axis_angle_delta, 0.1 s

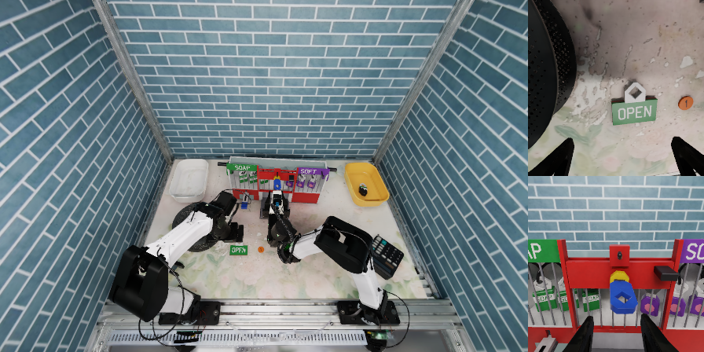R 377 5 183, 99 -3 12, -3 -100 1, 43. L 237 186 87, 13 -14 -98, -3 -99 14, 91. Camera -126 60 893, 64 -1 -77, 0 -100 1

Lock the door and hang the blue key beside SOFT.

right position: 1.4 -0.4 -0.1; rotation: -0.16 0.10 0.98 3.5; gripper: 4.4
left position: 0.0 0.0 0.0; gripper: 9.2
